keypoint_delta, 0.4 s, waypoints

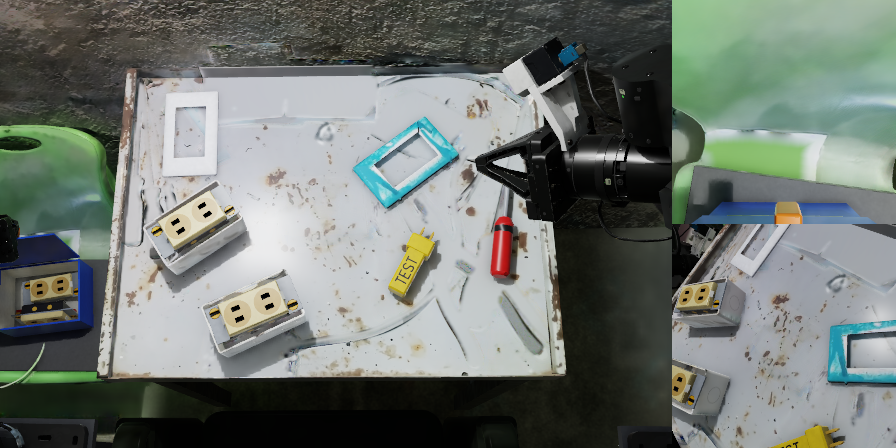R 128 661 278, -76 58 29, 61 49 62, 0. L -553 1047 345, -5 83 55, 99 -1 10, 34. Camera 1504, -3 95 31, 100 3 0

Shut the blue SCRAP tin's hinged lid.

R500500500500500500500500500 L500520505503501500494501498
